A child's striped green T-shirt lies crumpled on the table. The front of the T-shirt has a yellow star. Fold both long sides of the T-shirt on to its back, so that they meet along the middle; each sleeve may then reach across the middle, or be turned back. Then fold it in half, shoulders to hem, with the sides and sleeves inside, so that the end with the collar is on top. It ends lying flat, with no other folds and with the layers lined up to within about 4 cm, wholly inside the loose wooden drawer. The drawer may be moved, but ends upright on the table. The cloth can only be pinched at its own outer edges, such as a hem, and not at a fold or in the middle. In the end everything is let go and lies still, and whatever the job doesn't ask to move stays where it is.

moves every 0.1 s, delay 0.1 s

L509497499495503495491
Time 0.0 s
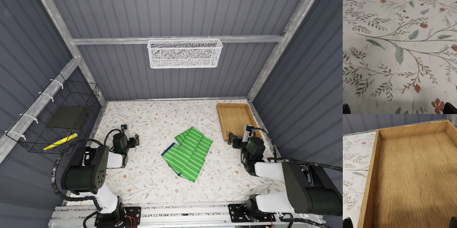C550 R594681360505535593599510491093 L429691365492548587600502508093

L518495498490507489491
L526489499486509485486
L531485501486511482491
L533490497483512481487
L535498491479512480491
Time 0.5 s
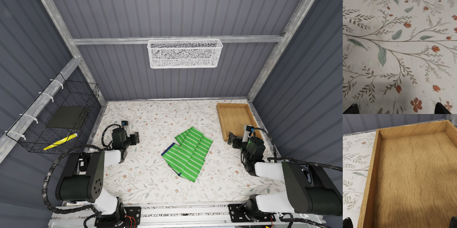C550 R594681360505535593599510491093 L435688366506557582599490500074

L536499488478513480486
L536495488479513480490
L535493488481512481486
L532495488482511482491
L528498488483510485495
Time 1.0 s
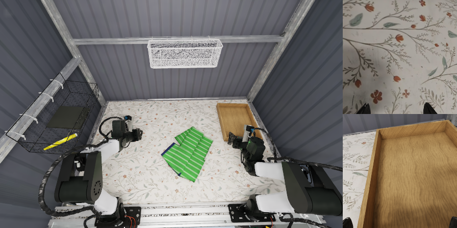C550 R594681360505535593599510491093 L446685366530569566594467492052

L520503489487507489500
L517503490489506491491
L516501492490505491491
L516498496491505491495
L516496497492506492500
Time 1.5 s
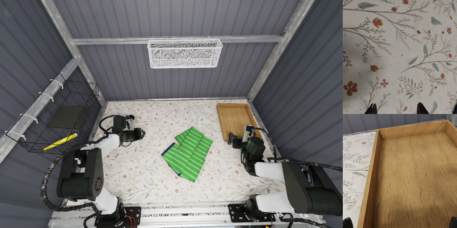C550 R594681360505535593599510491093 L452685363542573554589455491041

L515496496493506492500
L515497495492506492500
L512498495494504494500
L509499496496503495500
L507499496497503497500
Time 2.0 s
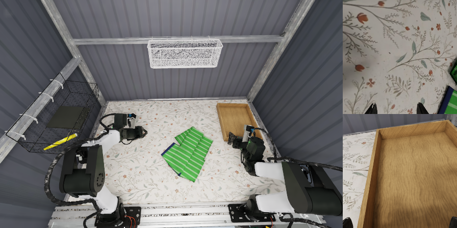C550 R594681360505535593599510491093 L455684363549573548585449491041

L506499497498502497500
L505499498498502498500
L505499499498502498500
L504499499
L503499500
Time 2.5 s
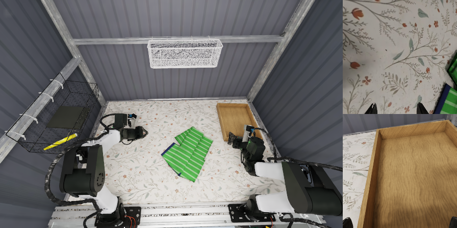C550 R594681360505535593599510491093 L457683362551573546584447491041

hold
hold
hold
hold
hold
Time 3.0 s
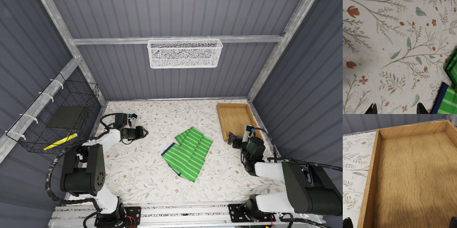C550 R594681360505535593599510491093 L457683362552573545584446491041

L514500498498495504500
L528501496496490508500
L525500497496490508500
L522497498497484510500
L518494501497479512500
L510492503499481511500
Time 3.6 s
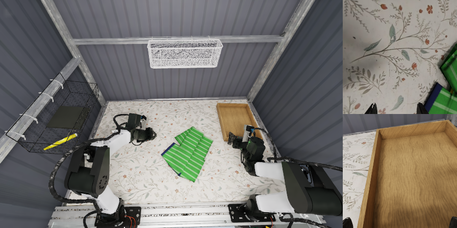C550 R594681360505535593599510491093 L470686359545580540587452498041

L517490502498481511500
L516492502497478513500
L509494503497480511500
L515500499496481512494
L514507495493478515494
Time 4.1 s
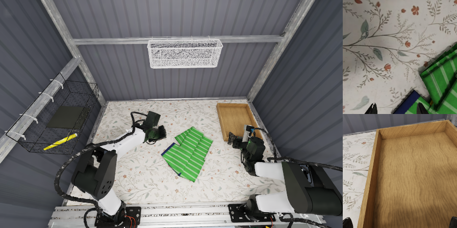C550 R594681360505535593599510491093 L484682358531585543591461511039

L506507497494480513500
L512505495494480514500
L512504494493478515500
L505503498495481514500
L507505493495482514500
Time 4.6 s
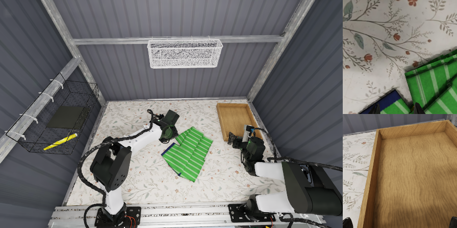C550 R594681360505535593599510491093 L497683358514591540592474529035

L502505490494482515500
L504504494495482515500
L496504494497486513500
L492505491496487513500
L489503493497488513500
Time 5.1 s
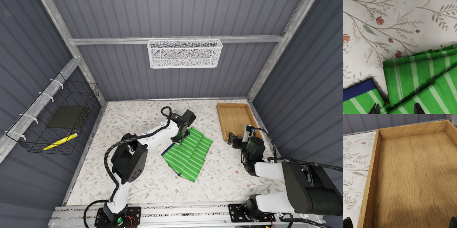C550 R594681360505535593599510491093 L507683356501594535589484542035

L493502497498489512500
L492503496498490511500
L492503493498492511500
L491503494498492511500
L490503496498492511500
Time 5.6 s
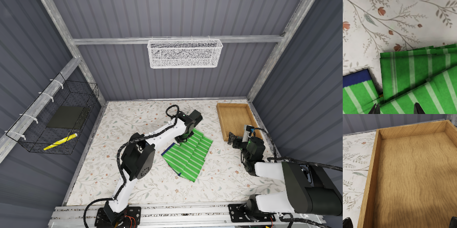C550 R594681360505535593599510491093 L510683355493595531586490550035

L490502496499493511500
L488503496499494510500
L485502496500495510500
L484502497500496509500
L484502499501496508500
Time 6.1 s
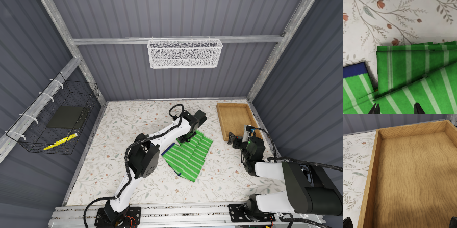C550 R594681360505535593599510491093 L513683354489595529584493553035

L485502500501497508500
L485502500501497508500
L487502500501498507500
L491501500501499505500
L495500501
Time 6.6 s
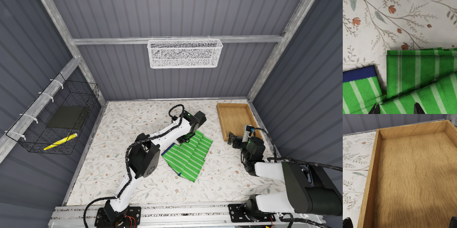C550 R594681360505535593599510491093 L510684354483594529583498555035

L497501500
hold
hold
hold
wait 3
L498509500
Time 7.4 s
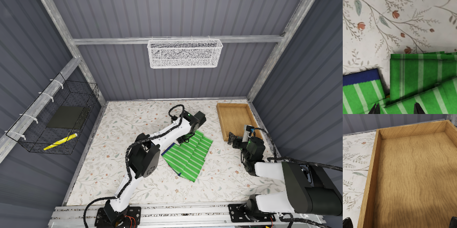C550 R594681360505535593599510491093 L509684354481594530583499556035

L497515500
L497517502
L500509504
L504505506502500496500
L504503507502500496500
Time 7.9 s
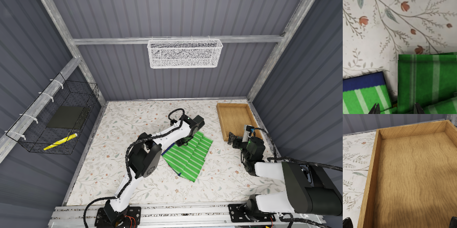C550 R594681360505535593599510491093 L507690353479594527583502556035

L502504506502500497500
L501506506
L500507506
L501506507
L500505506
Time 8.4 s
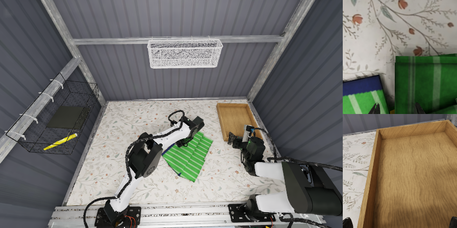C550 R594681360505535593599510491093 L507693353480594528583501556035

L500503505
L499502505
L499501505
L499501504
L498501504
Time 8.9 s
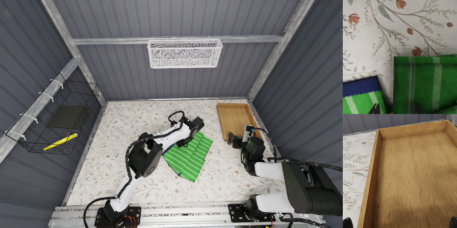C550 R594681360505535593599510491093 L508693354481594529583500556035

L498501504
L499501502
hold
L502501499
L502501499
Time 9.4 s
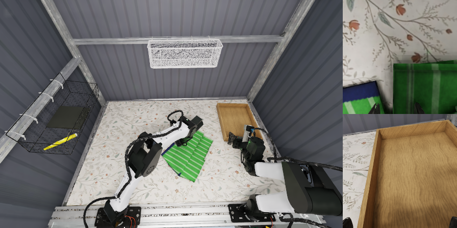C550 R594681360505535593599510491093 L507693355481594529583499556035

L502501499
L501501499
hold
hold
hold
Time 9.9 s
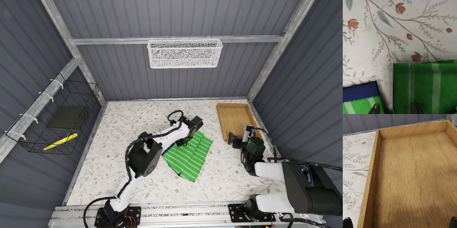C550 R594681360505535593599510491093 L507694355481594529583500556035

hold
hold
hold
hold
hold
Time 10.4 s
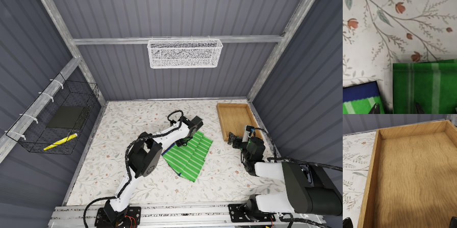C550 R594681360505535593599510491093 L507694355481594529583499556035

hold
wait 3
L500500500500500500466
L500500500500500500466
L500500499500500500487
L500500499500500500490
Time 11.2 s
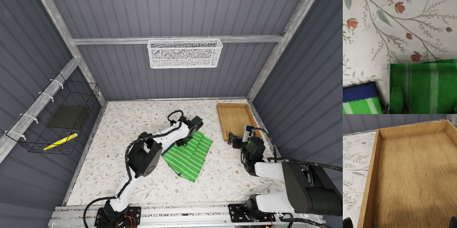C550 R594681360505535593599510491093 L507694355481594529583499556012

L500500500500500500490
L500499500500500500490
hold
hold
hold
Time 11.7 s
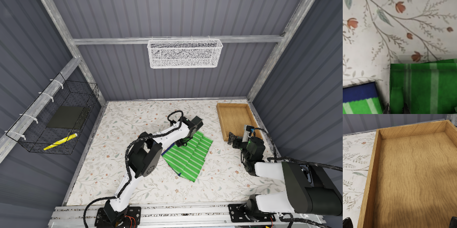C550 R594681360505535593599510491093 L507694355481594529583500556012

hold
L501488501504503502490
L500478501509506505490
L499467502513508507490
L499457503516509508490
L499459505514507505490
L498466507512504503490
L496476507508501502490
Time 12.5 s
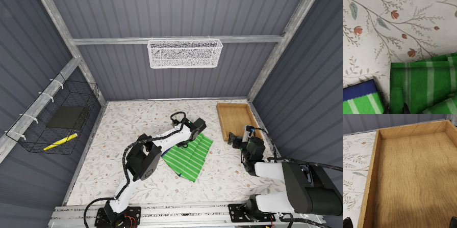C550 R594681360505535593599510491093 L507689354478590538588501548012

L497482506507500501490
L497483505506500501490
L498483505506500501490
L499484504505500500490
L500486503504500499490
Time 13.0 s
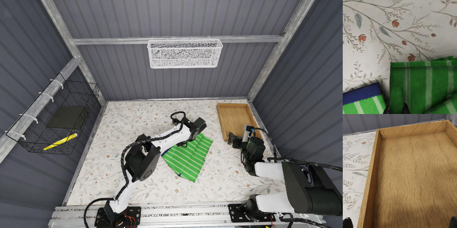C550 R594681360505535593599510491093 L506686355476588542588501547012

L500491502
L500497501
hold
L500503500
L501503500
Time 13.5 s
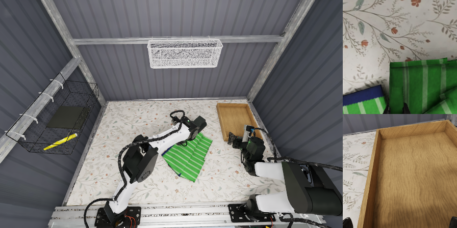C550 R594681360505535593599510491093 L506683355477587544588499547012

L501502500
L500502499
L500502499
L500502499
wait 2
L501509500496498498490
L501516499493496496490
L501520499491495495490
L502520499492495496490
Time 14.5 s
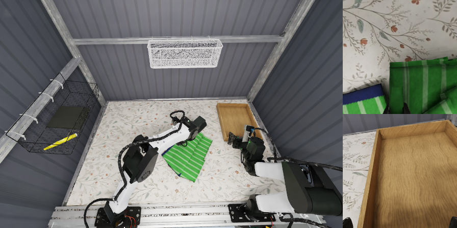C550 R594681360505535593599510491093 L507683355478587543588499548012

L501521500491495496490
L500520500492495496490
L500519500492495496490
L500519500492495496490
L500520500491495496490
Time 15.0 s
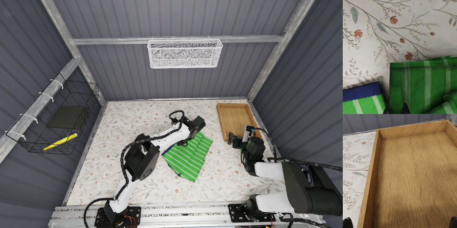C550 R594681360505535593599510491093 L507688355480590538586498551012

L500520500491495496490
L500517499492495497490
L500514499494496498490
L500511499495497498490
L499510499495497499520
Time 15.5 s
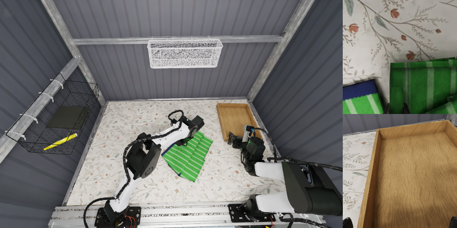C550 R594681360505535593599510491093 L508691355482593533585498553012

L499510499495497499520
L499509499496497499516
L498509499496498499500
L497507498497499500500
L498503499
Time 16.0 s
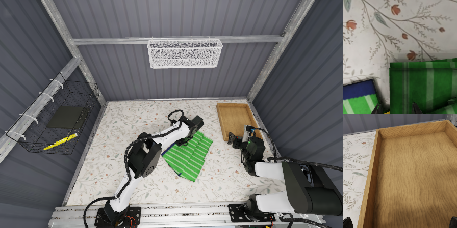C550 R594681360505535593599510491093 L508692355482594530584498555030

hold
hold
hold
hold
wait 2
L501500500500500500470
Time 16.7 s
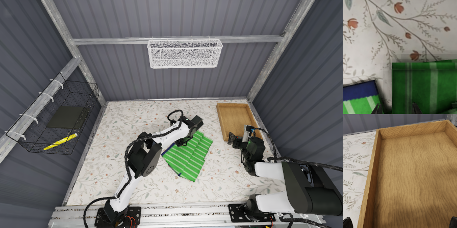C550 R594681360505535593599510491093 L507693355482594529583499555030

L501500501500500500470
L501500500500500500489
L500500500500500500490
L500500500500500500490
hold
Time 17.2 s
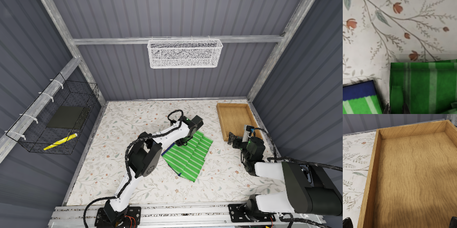C550 R594681360505535593599510491093 L507693355482594529583499555012

L499489500505503503490
L499478500509505505490
L499468501513508508490
L498458501516510509490
L499460501514508506490
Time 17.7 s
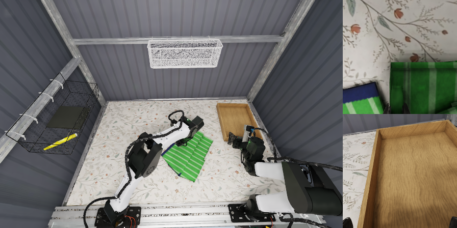C550 R594681360505535593599510491093 L507691355478592533585501553012

L498468503511505504490
L497478504508503502490
L497485502505502502490
L498486501505502501490
L498486501505502501490
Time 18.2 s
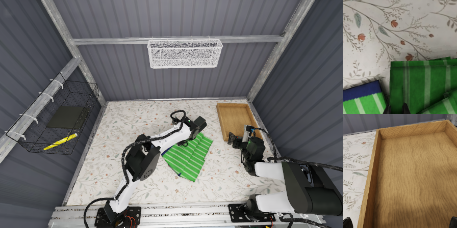C550 R594681360505535593599510491093 L507686355477589540587501549012

L498487501504501501490
L501488502504501500490
L502493502
L502497501
hold
